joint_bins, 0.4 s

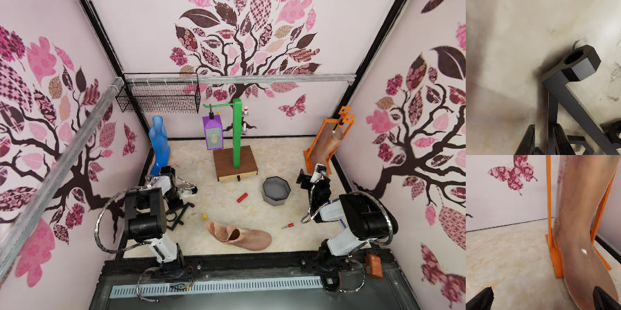R joints 3 91 15 65 17 6, 375 -334 129, 95 -25 -19, -26 -96 -4, 91. L joints 9 97 54 -46 2 73, 272 341 28, 1 -1 -100, -90 -44 0, 19. Camera -137 84 911, 64 -3 -77, -4 -100 0

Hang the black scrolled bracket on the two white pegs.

128 128 128 128 128 128 255 128 130 127 127 129 128 0
